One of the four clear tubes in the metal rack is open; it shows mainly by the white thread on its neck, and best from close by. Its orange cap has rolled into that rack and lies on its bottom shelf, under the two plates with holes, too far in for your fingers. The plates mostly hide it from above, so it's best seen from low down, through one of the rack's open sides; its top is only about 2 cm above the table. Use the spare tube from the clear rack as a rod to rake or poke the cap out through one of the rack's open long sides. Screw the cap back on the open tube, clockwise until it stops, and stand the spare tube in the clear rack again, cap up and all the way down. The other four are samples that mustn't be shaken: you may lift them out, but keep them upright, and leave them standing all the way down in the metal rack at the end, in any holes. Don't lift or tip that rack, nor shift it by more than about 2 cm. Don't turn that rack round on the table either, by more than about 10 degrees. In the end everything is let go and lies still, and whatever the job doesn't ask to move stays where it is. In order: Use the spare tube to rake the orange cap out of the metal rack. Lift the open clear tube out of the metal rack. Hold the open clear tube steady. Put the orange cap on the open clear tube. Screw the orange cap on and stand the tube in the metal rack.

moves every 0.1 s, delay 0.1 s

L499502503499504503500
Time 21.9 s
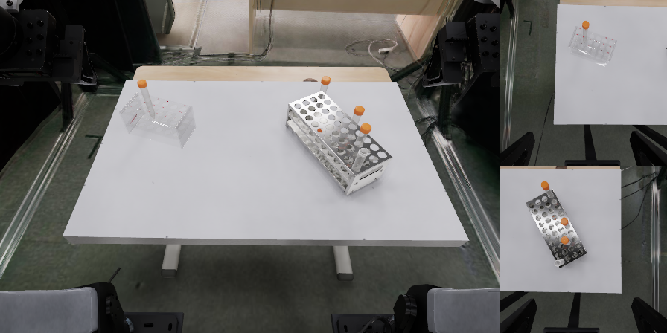C554 R576565336499589546600501500094 L440564334500588547600499501095

L499504506498508506500
L499509513496514510500
L499512519494518512500
L499513523494522514500
L498511526495523515500
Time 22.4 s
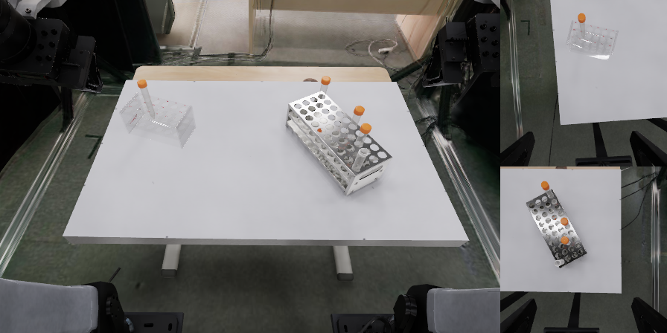C554 R576565336499589546600501500094 L440569337499591541599506488095

L498507526496524516500
L498506528497524516500
L498506528497524516500
L498508528496524515500
L498508528496524515500
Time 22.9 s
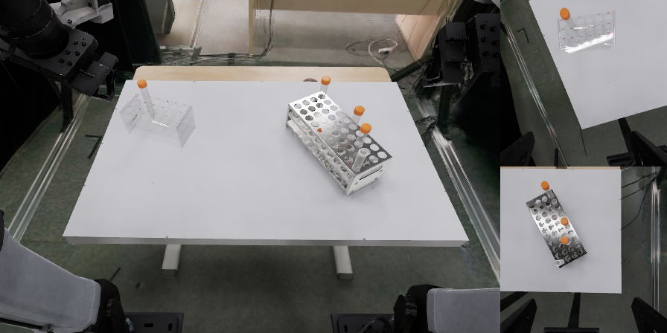C554 R576565336499589546600501500094 L440576346494595531589519459095

L498508528496524515500
L498508527495524515500
L498508527495524515500
L498508528495524515500
L498509526495524515500
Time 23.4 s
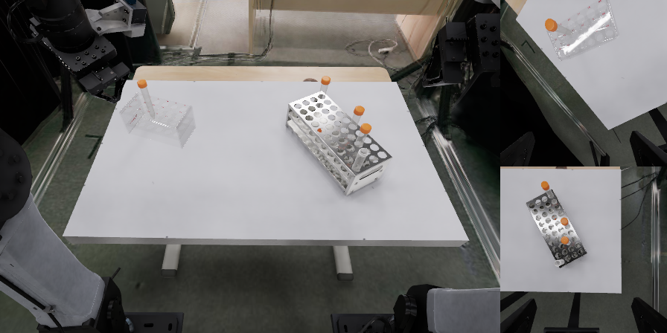C554 R576565336499589546600501500094 L440582355487596524570527433095

L498509527495524515500
L498510527494524515500
L498510528494524515500
L498510528494524515500
L499510527494524515500
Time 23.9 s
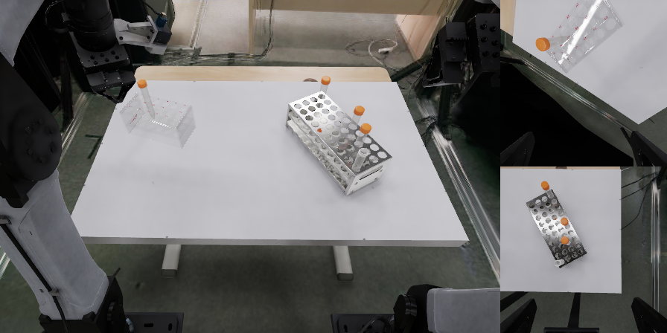C554 R576565336499589546600501500094 L440588364477595520543528414095

L499510528494524515500
L499510528493524515500
L498511528493524515500
L498511528493524515500
L498511527493524515500
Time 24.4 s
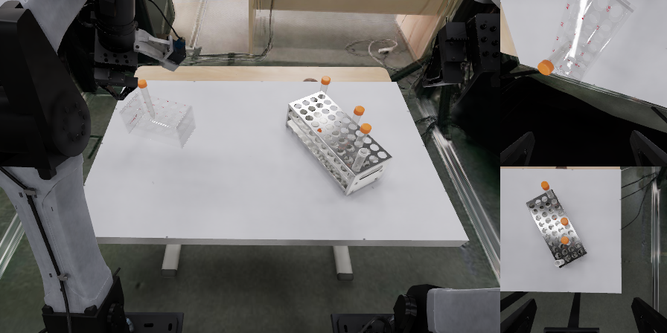C554 R576565336499589546600501500094 L440594374467593519512524403095

L499510528493524515484
L499511528493524515484
L499511528493524515472
L499510526493522514480
L499506521495518512489
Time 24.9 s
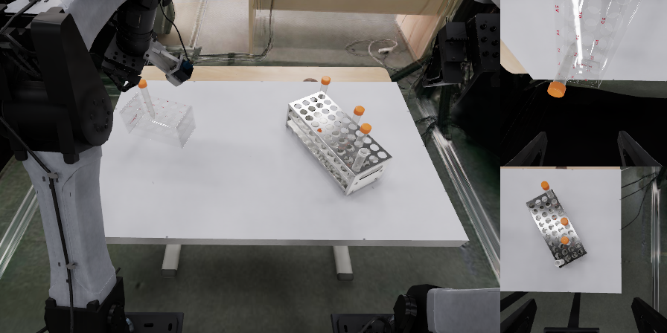C554 R576565336499589546600501500094 L440600383458588521480513403065

L500504518496515510485
L500503515496513509485
L500505514496511508492
L501506513497510507500
L501505511497508506500
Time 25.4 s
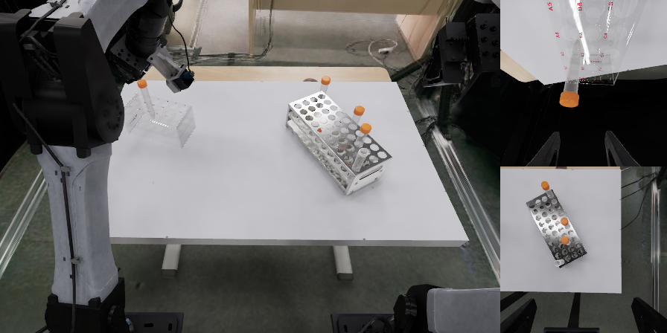C554 R576565336499589546600501500094 L440603389452585523463505407046

L501505510498507505500
L501506510497506504500
L502506508498505503500
L502504506498504502500
L501502504499502502500
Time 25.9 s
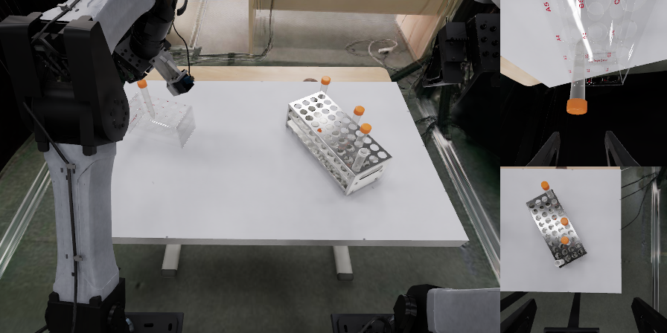C554 R576565336499589546600501500094 L440605391451583525457501410046

L501502503
L501502503
L501501503
L501501503
L501501502
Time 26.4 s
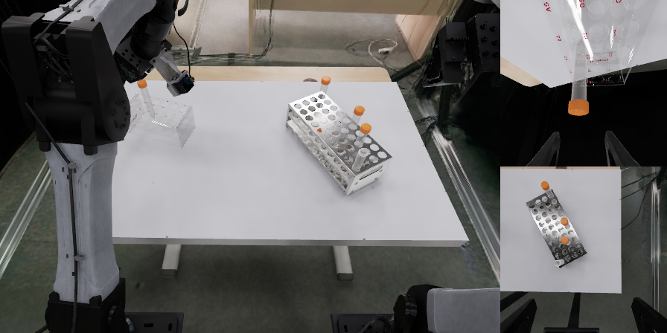C554 R576565336499589546600501500094 L441605392450583525456501410046

hold
hold
hold
hold
hold
hold
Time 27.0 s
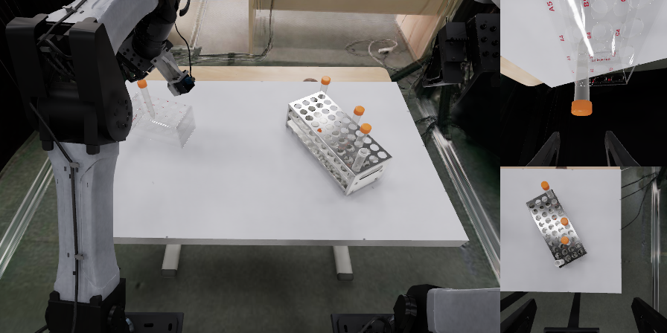C554 R576565336499589546600501500094 L441605392450583525455500411046

hold
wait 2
L501505502501500501491
L502510504502500502491
L503515504502500502495
L502517502
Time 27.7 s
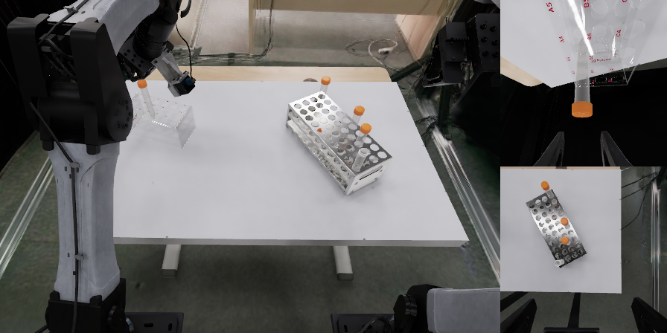C554 R576565336499589546600501500094 L441607393449582525455500411037

L501514502
L500510502
L500507502
L500506500501500500500
L500506498
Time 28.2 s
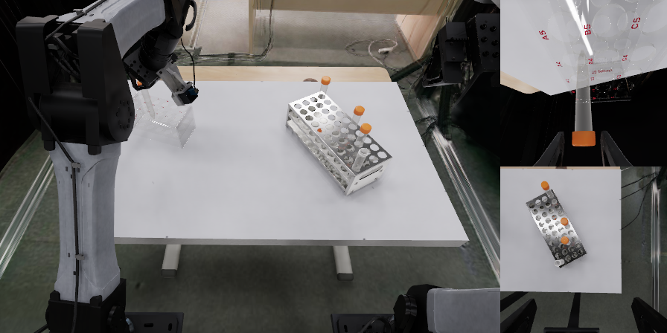C554 R576565336499589546600501500094 L441612393448582525455498411037

L500505498
L500503498
hold
L500497500
L500497499
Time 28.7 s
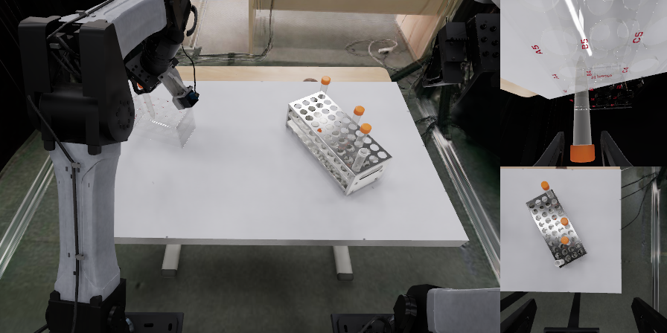C554 R576565336499589546600501500094 L441615392448582524455498411037

L500497499
L500495499
L500492500
L500492500
L500492500
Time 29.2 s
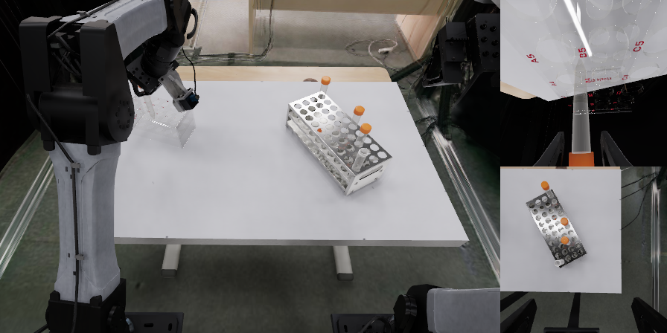C554 R576565336499589546600501500094 L441616392448582524455497411037

L500495500
hold
hold
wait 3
L500501500499500500492
L500501500499500500492
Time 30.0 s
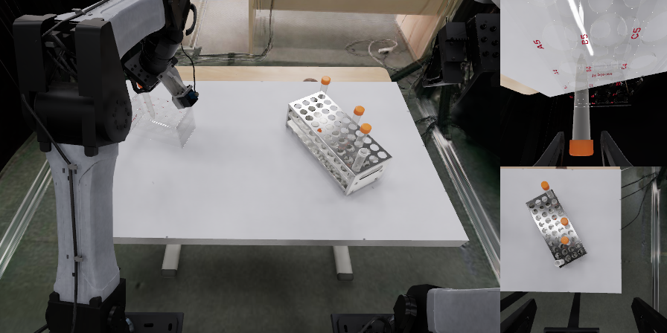C554 R576565336499589546600501500094 L441614392448582526455499411035

L500501500499500500484
L500501500499500500484
L500501500499500500485
L500501500499500500487
L500501500499500500492
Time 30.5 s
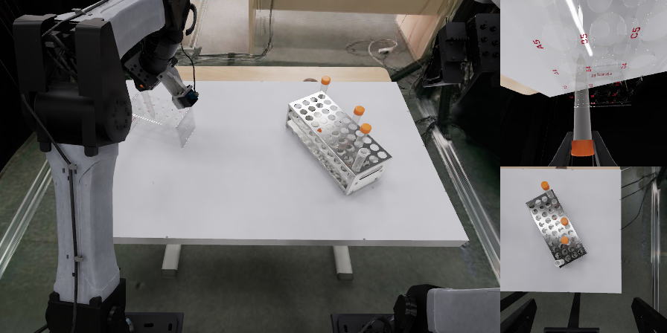C554 R576565336499589546600501500094 L441614392448582525455499411020

L500502501500500500492
L500500499499500500492
L500498498498500500490
L500491497
L500487496
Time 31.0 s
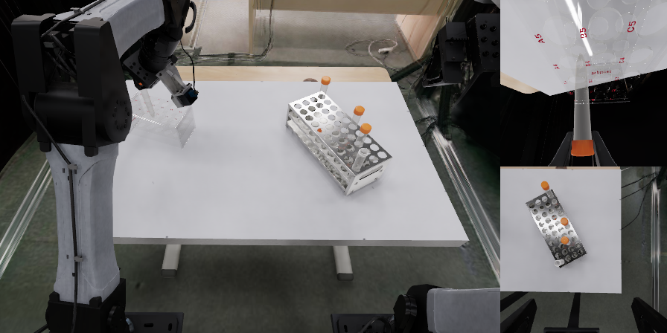C554 R576565336499589546600501500094 L441612392448582525455499411020

L500485496497500500490
L500484495497500500490
L500483496497500500490
L500486496496500500490
L500485496498500500490
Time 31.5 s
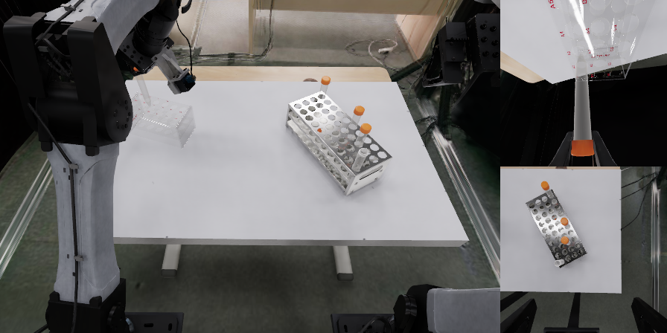C554 R576565336499589546600501500094 L441602392448581527455500411020

L500482495500500500490
L501477491502499498490
L502468489505499497490
L509470486506497491490
L516472483506494485490
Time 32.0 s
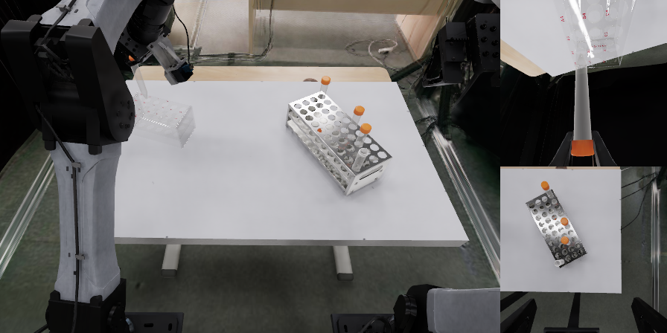C554 R576565336499589546600501500094 L441594390449582527455501411020

L525481483505492478490
L531491484503490474490
L534502484500490472490
L536505486500490470490
L537510487500490470490
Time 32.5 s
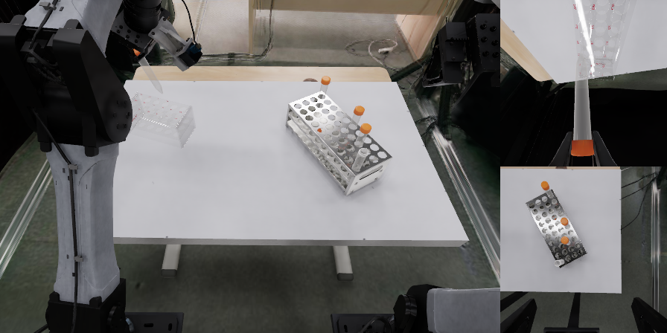C554 R576565336499589546600501500094 L449590386466590526465514407020

L537511487500490469490
L537509487501490469490
L538505492503489469490
L538504494504489469490
L538505496504489468490
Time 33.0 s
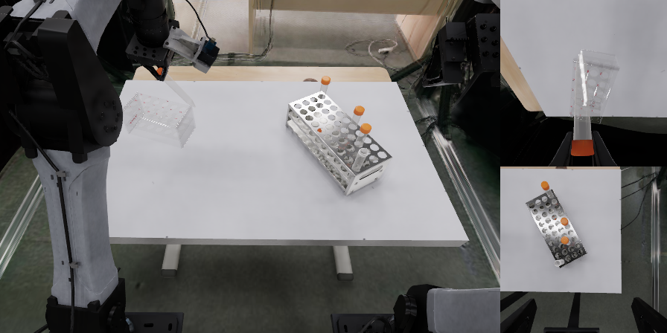C554 R576565336499589546600501500094 L461597379493598519482517403020

L537507495503489468490
L536506497504489468490
L535505498504489468490
L535505499505489467490
L535505499505489467490
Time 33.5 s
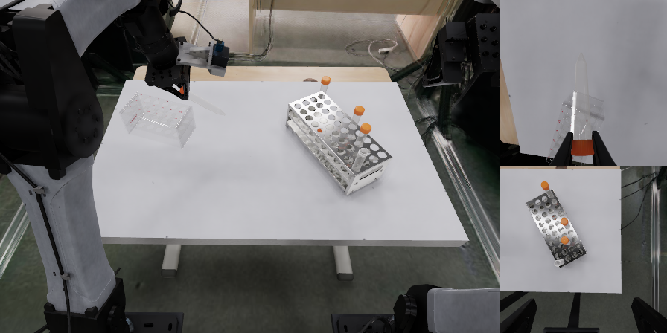C554 R576565336499589546600501500094 L472605374521596516500517401020

L535505500505489467490
L536503502505489467490
L536503503506490466490
L535503502506490466490
L535503502506490466490
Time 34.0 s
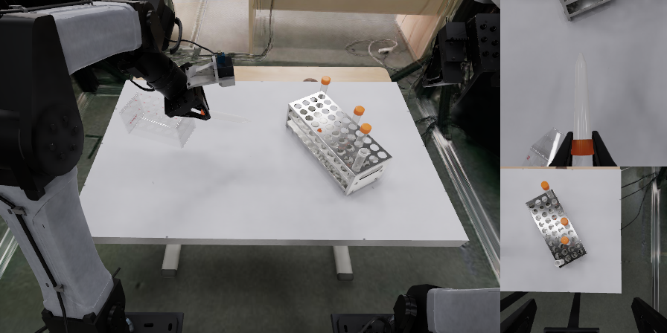C554 R576565336499589546600501500094 L484616368551584519520510402020

L534503503507490466490
L534501504508492468490
L527493506508495474490
L523490508509497478490
L520489507509499481490
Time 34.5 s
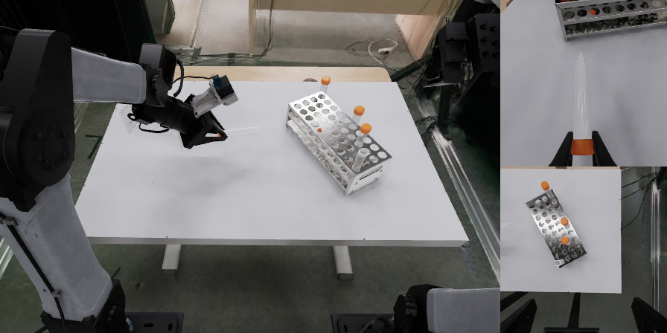C554 R576565336499589546600501500094 L491624365567569525534502406020

L518496500507500483490
L516498498505501486490
L513496500505501489490
L510497500504502491490
L508500497502502493490
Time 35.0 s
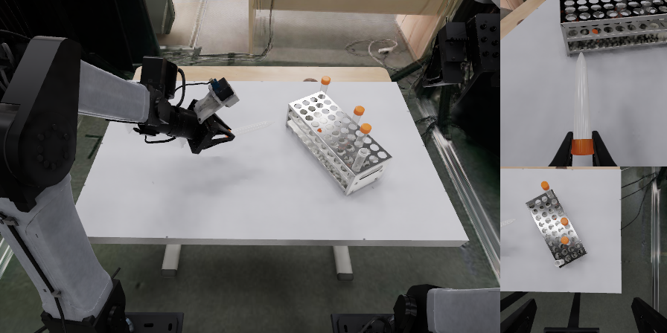C554 R576565336499589546600501500094 L495625365574560531537502407020

L507505494501502493490
L506507492500502494490
L506509492499503494490
L506506493499503495490
L506503494500503495490
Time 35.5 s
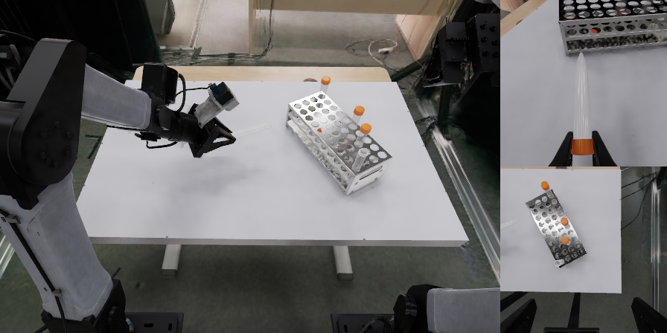C554 R576565336499589546600501500094 L495628365575558531537500407020

L506501495501503495490
L506500495501503495490
L506500495501503495490
L506501494500503495490
L506501494500503495490
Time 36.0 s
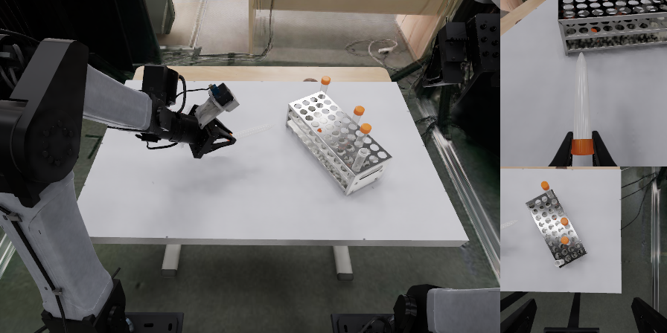C554 R576565336499589546600501500094 L495628364576558531537500407020

L505500496500502496490
L503499498
L502498500
hold
hold
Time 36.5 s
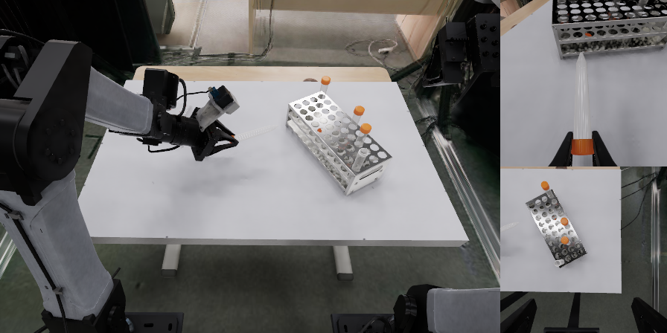C554 R576565336499589546600501500094 L497628363579554529535499406020

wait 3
L500505500498500503490
L500508502497500505490
L503512506496501508490
L504512513497501511490
L506509518499501511490
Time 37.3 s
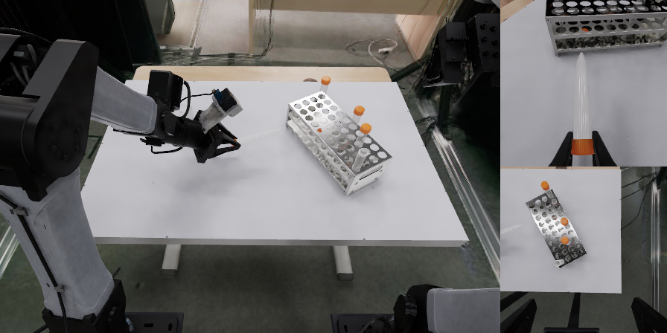C554 R576565336499589546600501500094 L498631363578557526534496406020

L507508518499501511490
L510507516500500508490
L513506515500499506490
L517504514500498505490
L519502516501497504490
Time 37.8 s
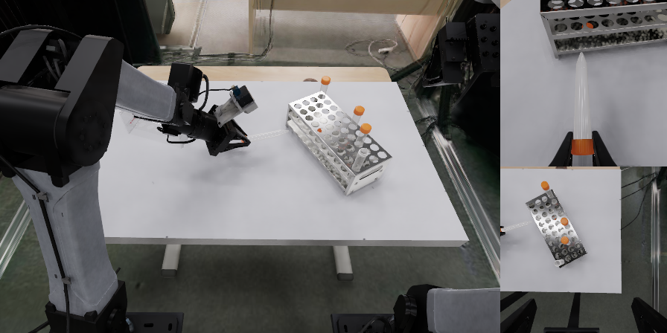C554 R576565336499589546600501500094 L504634368574563522531497405020

L522501518501497503490
L524501519502497502490
L525501521502497502490
L526500522503496502490
L526498523503496502490
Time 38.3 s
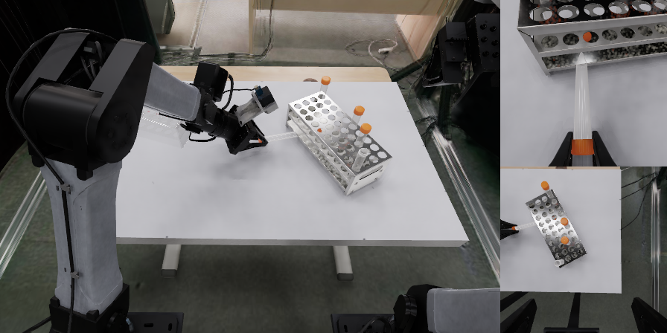C554 R576565336499589546600501500094 L516636371573565520530496405020

L526498523503496501490
L523499521503497502490
L520500519503497502490
L513500512502499502490
L508501507502500502490
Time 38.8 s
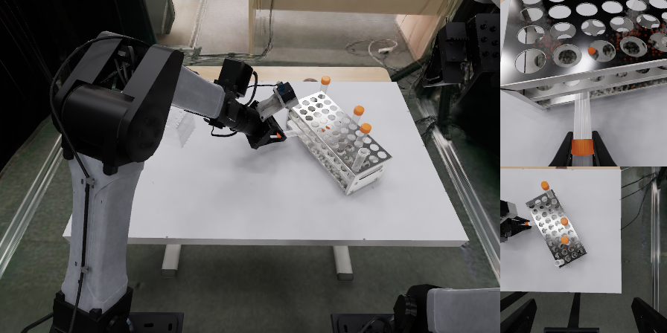C554 R576565336499589546600501500094 L526637374574564521530497405020

L503502503501505503490
L501502502501510503490
L500503502500516503490
L498503501499519502490
L497504499498521502490
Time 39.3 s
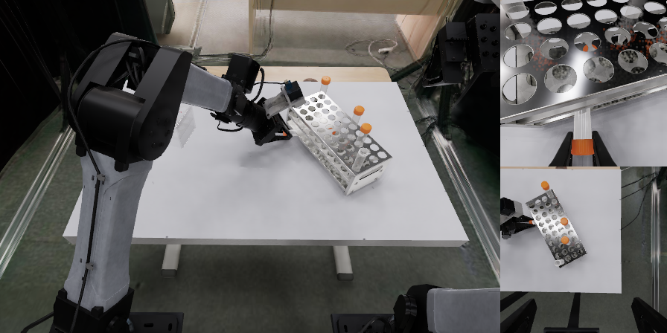C554 R576565336499589546600501500094 L529637376575564514520499402020

L494504497498520502490
L492503493497520502490
L493503488497521502490
L494502486497521502490
L493502484497520502490
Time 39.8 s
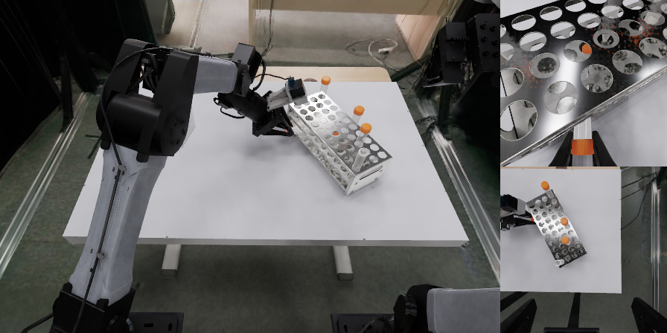C554 R576565336499589546600501500094 L531637378576564497496500400020

L493502484498517501490
L492501484499514501490
L491501482499509501490
L491500482499505501490
L490500479
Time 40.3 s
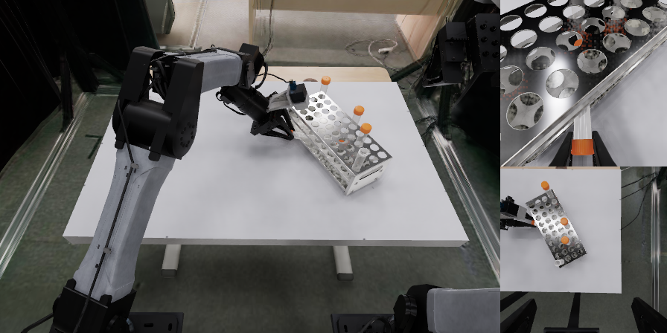C554 R576565336499589546600501500094 L531637374575564484478501402020

L488497477
L488495477502501503490
L488496479502500504490
L489496481503500504490
L489496482503500504490
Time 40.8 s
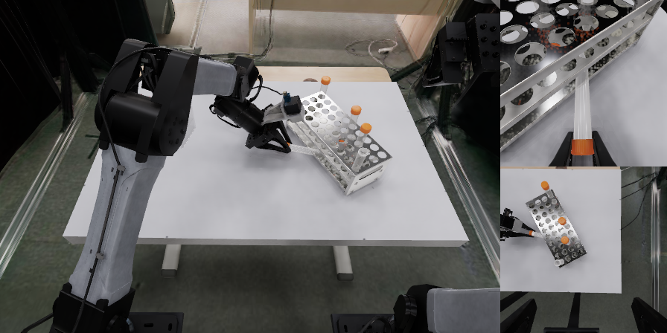C554 R576565336499589546600501500094 L528638364576562481477498403020

L489496481502500504490
L489496479502500504490
L484494480501501504490
L478492480500501505490
L469481487501501505490
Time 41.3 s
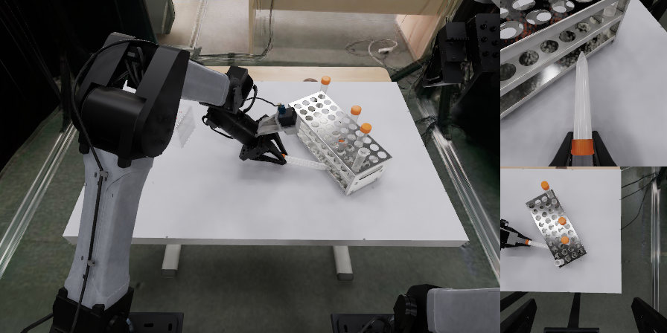C554 R576565336499589546600501500094 L525638356576562480477497403020

L461470491501501504490
L460465501503500503490
L464467505503499502490
L478476501502500502490
L488482499502501502490
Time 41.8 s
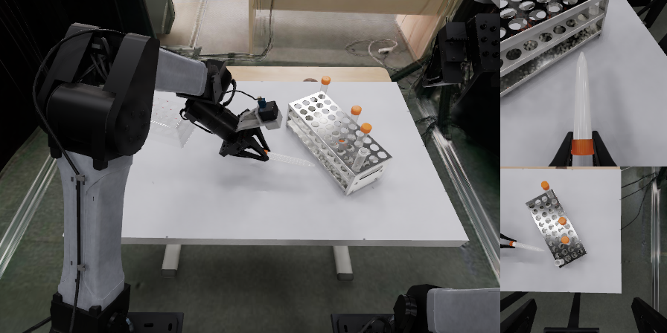C554 R576565336499589546600501500094 L513631355575563481478497403020

L494484500503501502490
L495485501503501501490
L495485502503501501490
L495485502503501501490
L495486503503500501490
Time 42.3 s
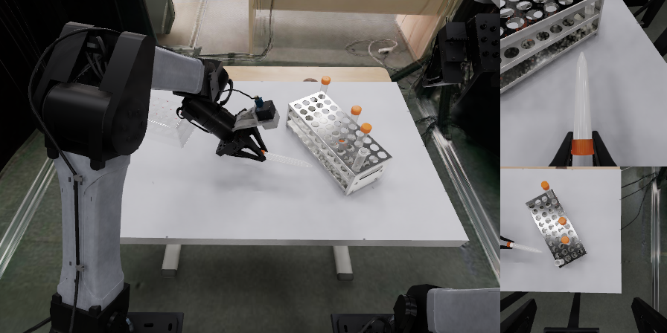C554 R576565336499589546600501500094 L513631354575564480476497403020

L496490503
L496497501
L498502500
L499503500
L500503500
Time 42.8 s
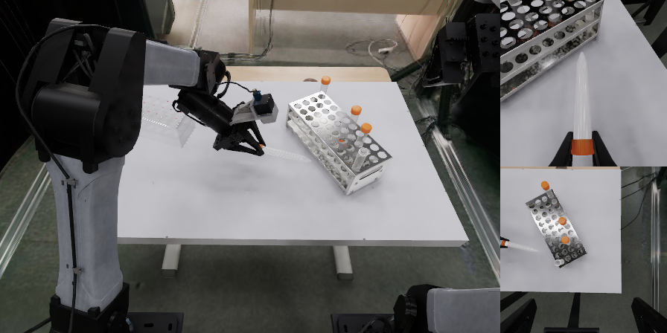C554 R576565336499589546600501500094 L512627355574565482476500403020

L500502500
L501502500
L501502500
L501502500
L500502500
L500502500
L501502500
R498502506501500500500 L503501503501495499490
R497505513503499499500 L506500506502490498490
R491513523504497499500 L508499500503483497490
R485521530504496499500 L511492496504478495490
R482525535504495500500 L513486493506474494490
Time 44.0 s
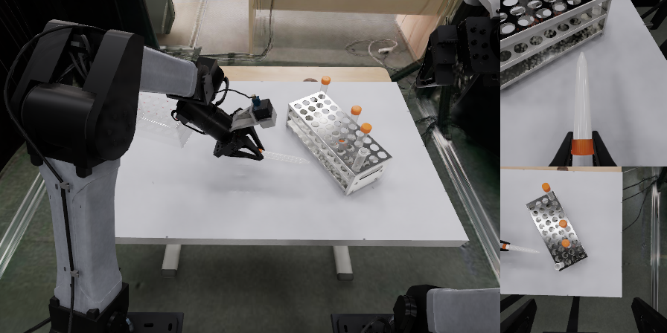C554 R575568338498589546600500503094 L511630353576564488487497401020

R481525537505495500500 L516484495507473493490
R488516529504497500500 L514486503506480494490
R487516529505497500500 L512488505506479494490
R486518530505496500500 L511489502506476494490
R487516524503497500500 L507491497505481496490
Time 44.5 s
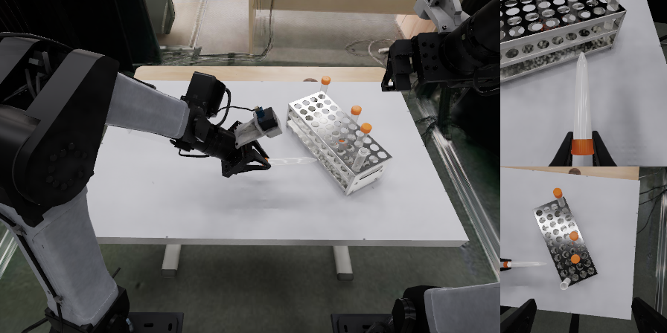C554 R568577348495588548600501510094 L514629346578562510513499401020

R486520526502496500492 L510488496505480495490
R484521529503496500492 L510486500507476494490
R487517523503497500488 L506489499505480495490
R485521524502497500484 L507489497505479494490
R485521525502496500484 L507486500507476494490
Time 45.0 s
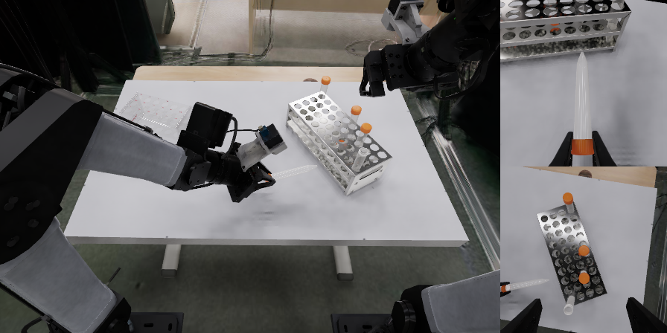C554 R563586357492587548599500516076 L517630338574561527536498407020

R487517520502497500484 L504488499506480495490
R489517515501497500484 L506488496506478494490
R491514510500498500484 L505487498507474493490
R492510508500498500484 L504490493506474493490
R494508506500499500484 L505488493506478493490
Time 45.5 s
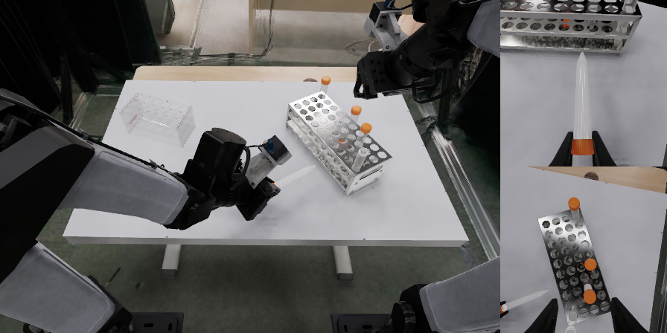C554 R559592362490587548598500519050 L518631332567561542554499416020

R496506503500499500487 L502485501506479493490
R497504502500500500494 L500484504507482493490
R497504502 L500486503506487494490
R497504501 L502488501505491495490
R497504501 L503489500505494495490
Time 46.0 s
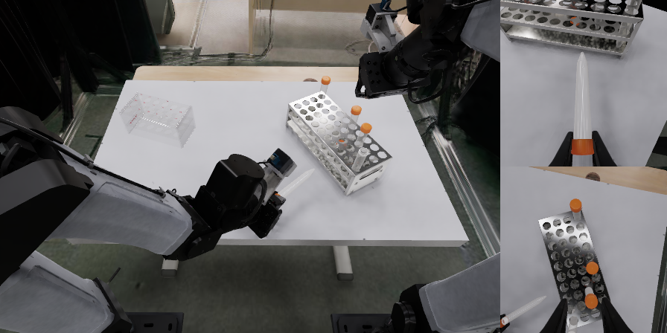C554 R559593363490587548598500520035 L520631328560559553567500426020

R498503501 L504489498505496495490
L504490497505497496490
L504490499504497496490
L503489501504497495490
L501489503504497495490
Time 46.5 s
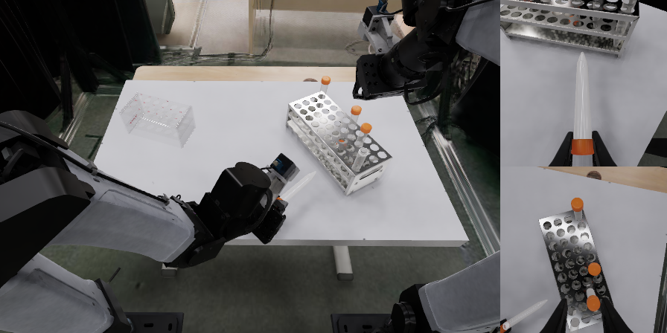C554 R558594363490587548598500520035 L521632325559559555568500427020

L502489503505498496490
L502489503505498496490
L502489503505498496490
L502489503504498496490
L502492502503499497490
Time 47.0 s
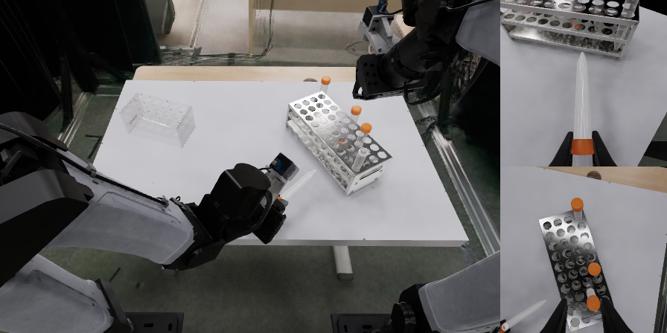C554 R558594363490587548598500520035 L521630326559557557569500428020

L501495502
hold
hold
hold
hold
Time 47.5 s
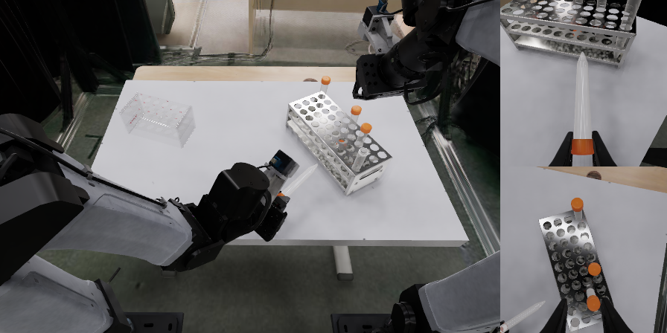C554 R558594363490587548598500520035 L521628326560554559570500428020

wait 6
L499505498497500503490
L499509498495499505490
L501511499493498507490
L506509501492498508490
L511505504492497507490
L511507505492497507490
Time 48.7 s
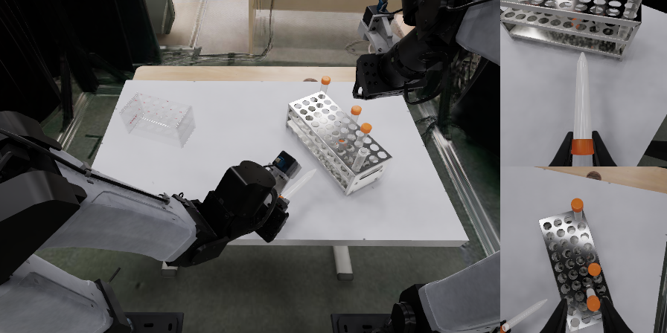C554 R558593363490587548598500520035 L522630326557560556570500429020

L511510508494497506490
L512511511495496505490
L515510514497495504490
L519508516498495502490
L521507517499494501490
